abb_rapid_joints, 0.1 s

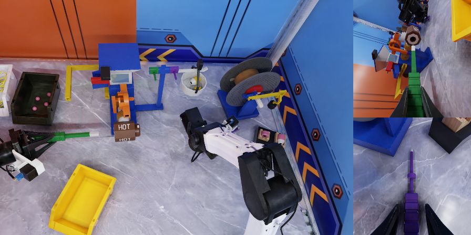R joints 18 112 65 -32 39 73, 384 -292 20, 33 -56 -75, -86 -51 0, 43. L joints 16 100 41 21 78 108, 359 234 123, 42 -90 -13, -36 -3 -93, 20. Camera 6 2 847, 50 -16 -85, -9 -99 14
T_ROB_R: MoveAbsJ [18.3,112.3,65.3,-31.8,39.3,73.4], vmax, fine, tool0;
T_ROB_R: g_MoveTo 42.8;
T_ROB_L: MoveAbsJ [15.8,99.8,40.8,20.7,77.9,108.4], vmax, fine, tool0;
T_ROB_L: g_MoveTo 19.9;

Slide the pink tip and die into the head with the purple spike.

T_ROB_R: g_MoveTo 6.2;
T_ROB_L: g_MoveTo 7.2;
